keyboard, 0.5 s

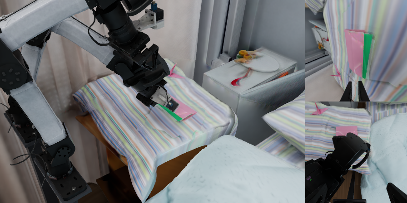R -30 406 719, 35 89 30, 63 1 -77, 95. L 38 634 852, 49 74 45, -59 67 -45, 12. Camera 716, 0 61 80, 100 0 0

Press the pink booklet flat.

L> r1 s1
